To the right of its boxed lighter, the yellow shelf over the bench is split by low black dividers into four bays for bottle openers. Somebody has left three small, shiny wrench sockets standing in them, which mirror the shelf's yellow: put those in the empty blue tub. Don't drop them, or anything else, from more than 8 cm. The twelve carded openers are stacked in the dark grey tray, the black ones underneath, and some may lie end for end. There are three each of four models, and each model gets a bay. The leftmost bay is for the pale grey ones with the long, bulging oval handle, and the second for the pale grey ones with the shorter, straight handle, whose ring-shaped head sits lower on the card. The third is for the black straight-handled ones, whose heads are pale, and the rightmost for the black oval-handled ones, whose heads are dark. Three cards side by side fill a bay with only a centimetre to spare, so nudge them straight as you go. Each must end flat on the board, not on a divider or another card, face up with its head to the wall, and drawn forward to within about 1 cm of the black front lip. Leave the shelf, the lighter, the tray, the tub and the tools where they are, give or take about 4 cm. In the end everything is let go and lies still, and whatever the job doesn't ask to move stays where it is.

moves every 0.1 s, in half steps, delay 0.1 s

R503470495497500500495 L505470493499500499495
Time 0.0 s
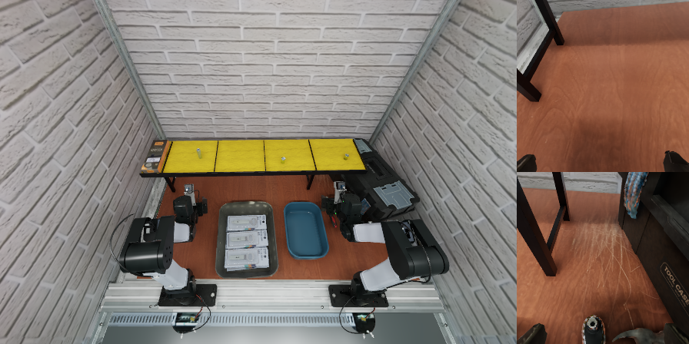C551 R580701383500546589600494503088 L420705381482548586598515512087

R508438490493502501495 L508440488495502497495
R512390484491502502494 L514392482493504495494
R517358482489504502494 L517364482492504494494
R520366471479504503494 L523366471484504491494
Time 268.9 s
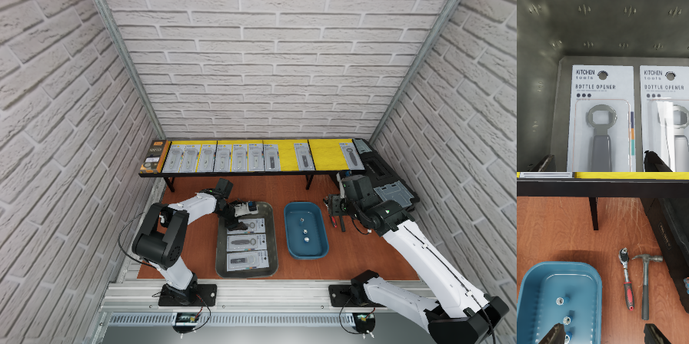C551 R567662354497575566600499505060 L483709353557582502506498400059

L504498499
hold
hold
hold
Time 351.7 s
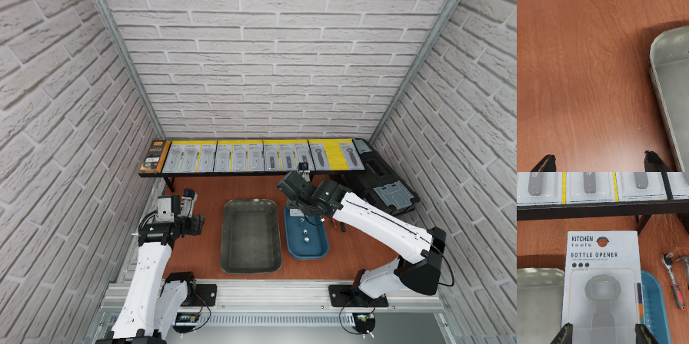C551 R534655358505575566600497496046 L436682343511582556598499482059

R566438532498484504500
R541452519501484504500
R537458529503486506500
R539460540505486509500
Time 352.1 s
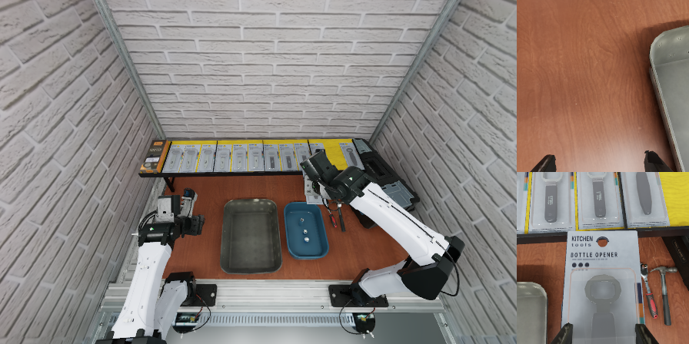C551 R547650364506577564600495497046 L436682343511582556598499482059

R547460555507488510500
R534458550511490512500
R521462554511486512500
R519468563512486511500
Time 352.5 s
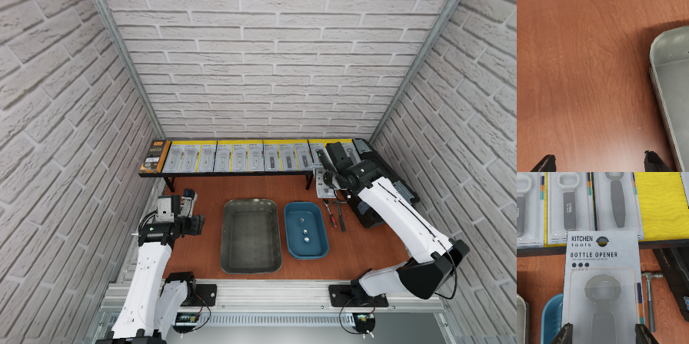C551 R557650371506579562600495497046 L436682343511582556598499482059

R527474578512488511500
R522472566512488511500
R518470568514486509500
R519466572515486511500
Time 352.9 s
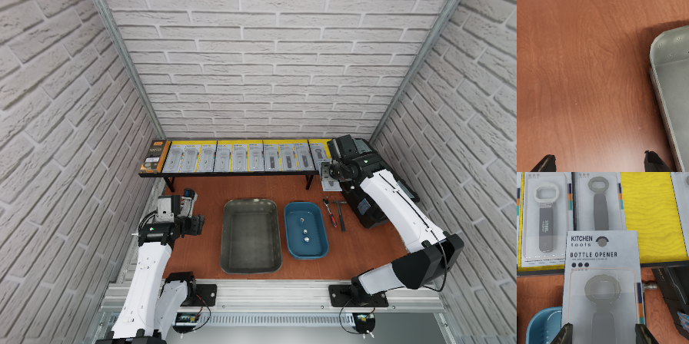C551 R564653380506580560600495497046 L436682343511582556598499482059

R528466582516488509500
R523466571516490509500
R520470570516488509500
R520470573516488509500
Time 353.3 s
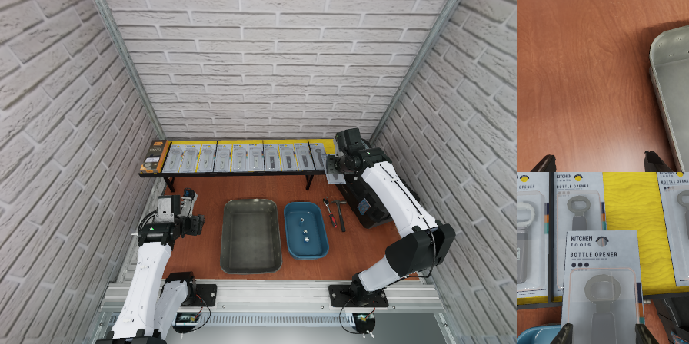C551 R571656390505580559600496497046 L436682343511582556598499482059

R527472586518488508500
R523470573518490508500
R516474572517490507500
R510472569518488508500
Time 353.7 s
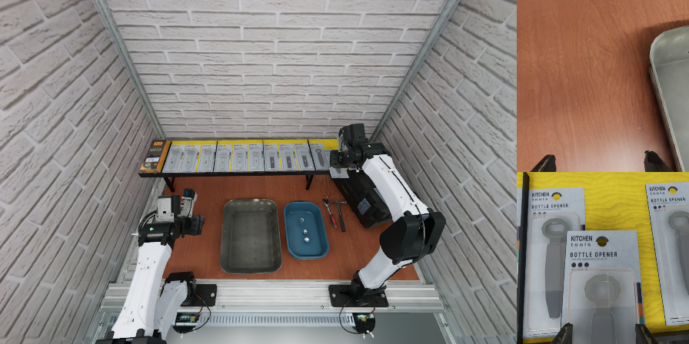C551 R577659399505581559600496497046 L436682343511582556598499482059

R510472571519490507500
R515474565518490505500
R510472556518490505500
R502462544519490507500
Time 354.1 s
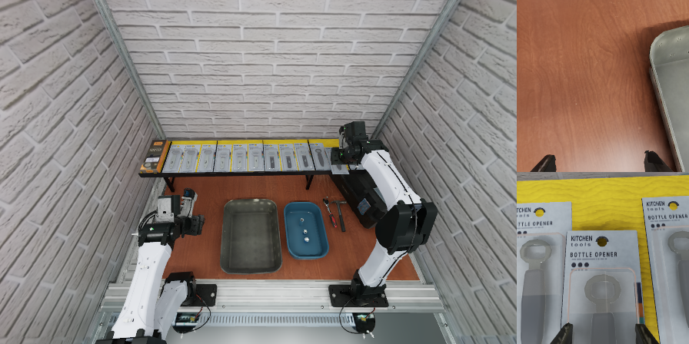C551 R580662406504581559600497498046 L436682343511582556598499482059

R501458540519492507500
R499458538518492505500
R501460540517492507500
R502464538517492507500
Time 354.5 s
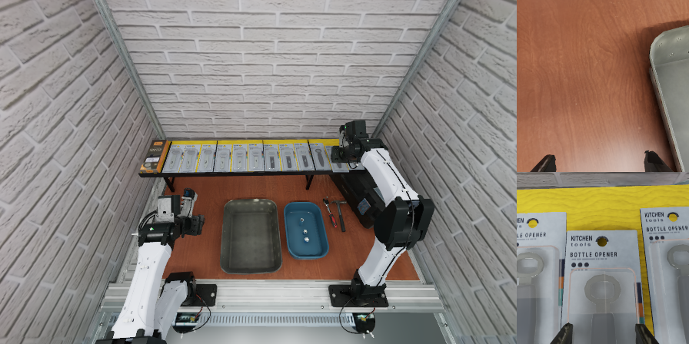C551 R581663409503580560600497499046 L436682343511582556598499482059

R504464537517494507500
R502464536515494505500
R500460535518494505500
R497460530517492507500
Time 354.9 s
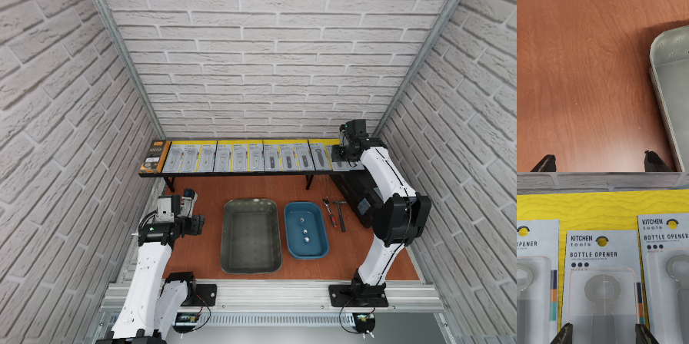C551 R583664412503580560600497498046 L436682343511582556598499482059

R497458524515492505500
R497458521515492505500
R497460521515494505500
R495460518515494505500
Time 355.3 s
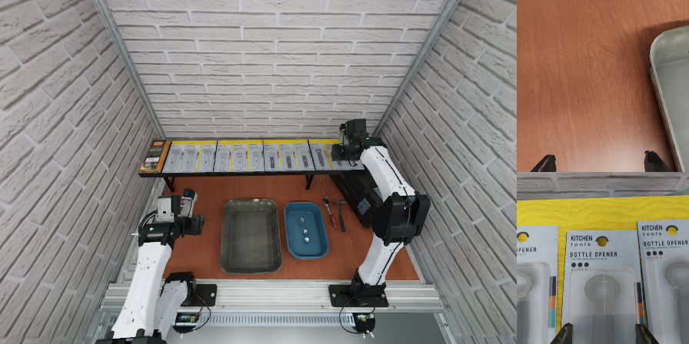C551 R583664413503580560600497499046 L436682343511582556598499482059

R496460520515494505500
R496462517514494504500
R498470513511496503500
R497482505507498502500
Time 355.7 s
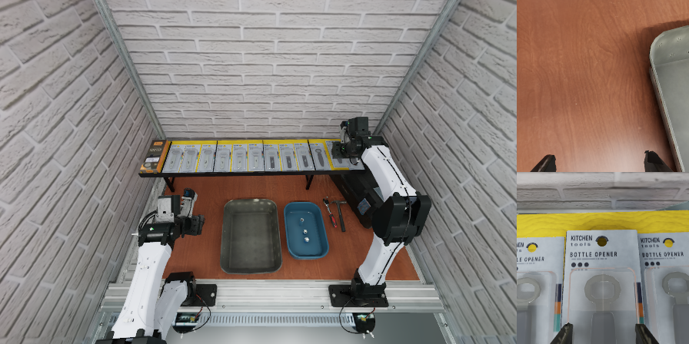C551 R583661415500577564600499501046 L436682343511582556598499482059

R497492500
R499494499
R500496497
R500496497
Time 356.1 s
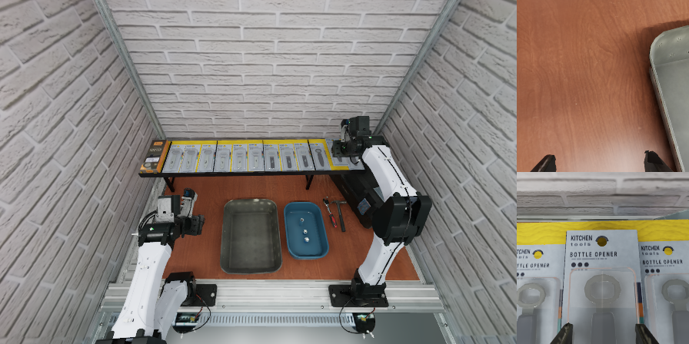C551 R582660415499576565600500501046 L436682343511582556598499482059

R500496497
R500496497
R500496497
R500496497
R500496497
R500496497
R500496497
R500506497497500500500
R502514496494498500500
R502514496
R499520496
R500526494
R499532493
R499536493
R499528496
R500516500
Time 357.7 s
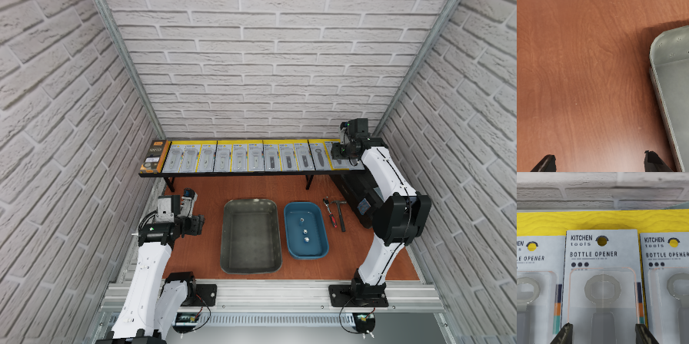C551 R582664414499578563600500501046 L436682343511582556598499482059

R500508500
R500504500
R499508499
R499510499
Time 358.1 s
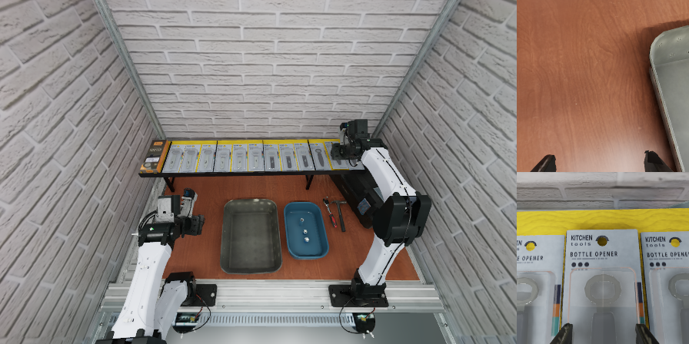C551 R582663415499577564600500501047 L436682343511582556598499482059

R500510497
R500510497
R499506499
hold
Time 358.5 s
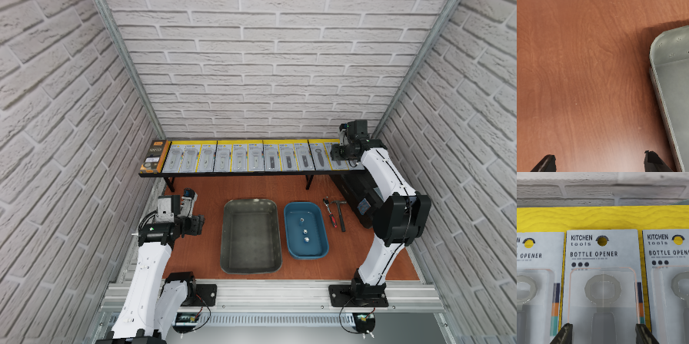C551 R582665414499577563600500502047 L436682343511582556598499482059

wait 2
R501502499
R501504499
R503504500500502500514
R501502501500502500513
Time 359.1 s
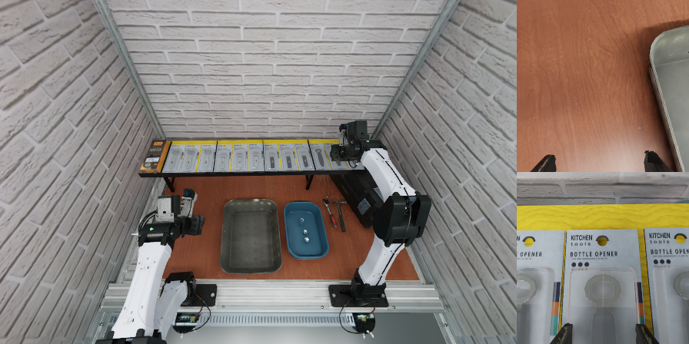C551 R582665414499578563600500502051 L436682343511582556598499482059

R501500501500502500508
hold
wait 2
R500474494
R502446490
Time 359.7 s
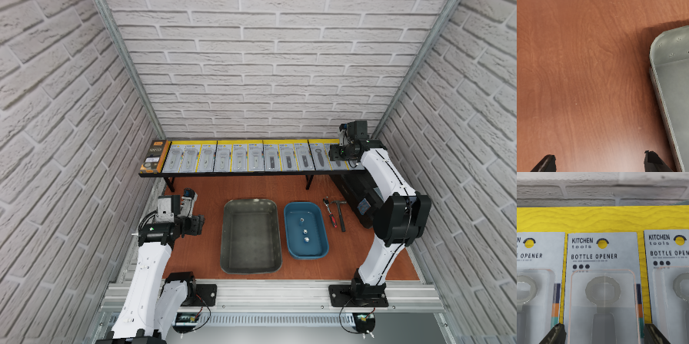C551 R582665414499577563600500502059 L436682343511582556598499482059

R502436463500500500500
R501448438501502501500
R501474408497502500500
R501492426
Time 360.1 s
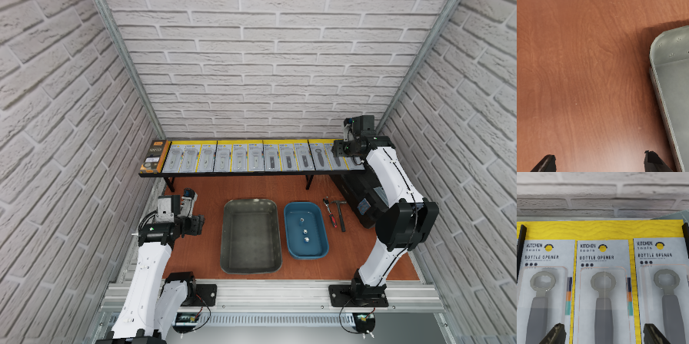C551 R582654407499574567600500502059 L436682343511582556598499482059

R499494433
R499498433
R500502416494502500500
R501498432
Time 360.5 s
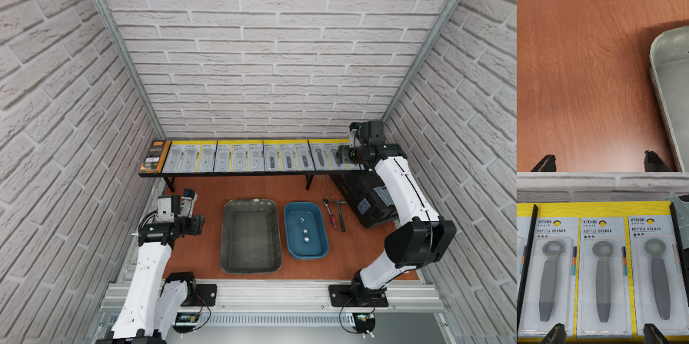C551 R583650396499574567600500502059 L436682343511582556598499482059

R499498431
R501506429497504500500
R502520415494504500500
R501516435
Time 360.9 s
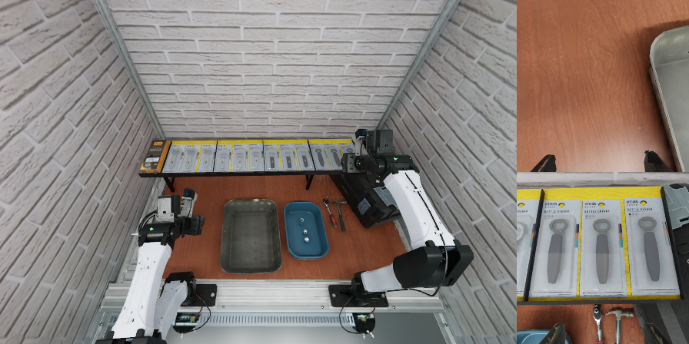C551 R583648384499573569600500501059 L436682343511582556598499482059

R499516439
R499524445497502500500
R499534442494502500500
R498524450
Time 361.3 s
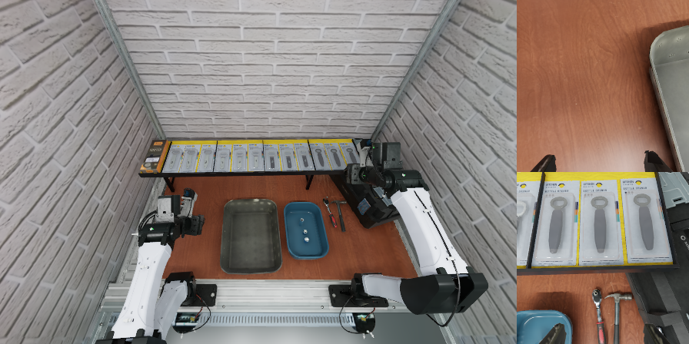C551 R584649373500572569600500500059 L436682343511582556598499482059

R499516463
R498518477
R498524480494500500500
R498524483493500498500
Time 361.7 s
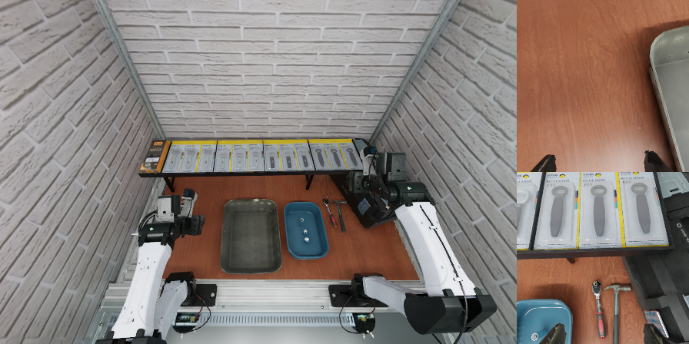C551 R584649368500570571600500500059 L436682343511582556598499482059

R498524480493500498500
R498518483
R498518480
R498520480494500500500
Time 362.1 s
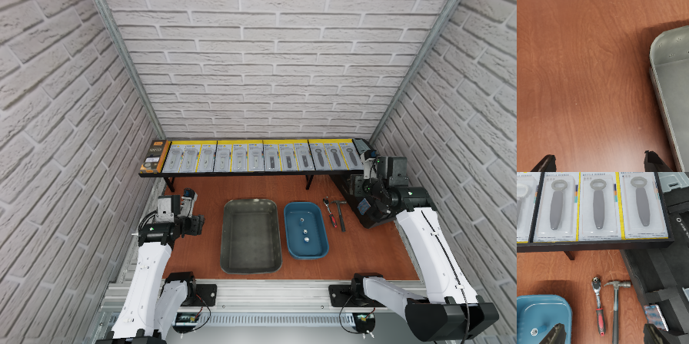C551 R584650365500570572600500500059 L436682343511582556598499482059

R498522483493500498500
R498522489492500500500
R499520496492500500500
R497520497492500500500
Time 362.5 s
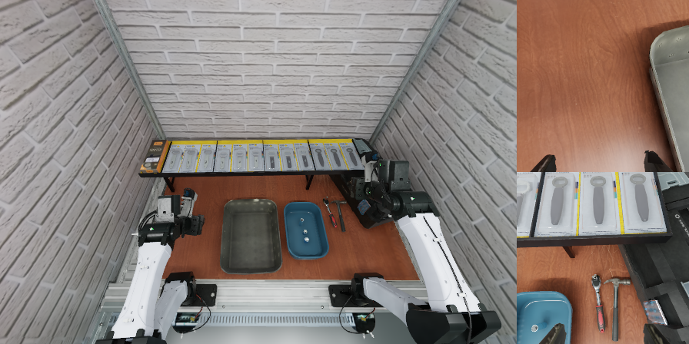C551 R584650363500569572600500500059 L436682343511582556598499482059

R497520497492500500500
R497520497492500500500
R497520497492500500500
R497518500493500498500
R497514500494500500500
R499510501
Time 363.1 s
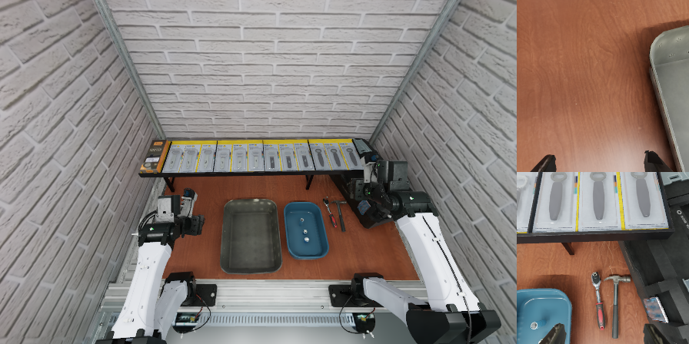C551 R584652363500571570600500500059 L436682343511582556598499482059

R500504500
hold
hold
hold
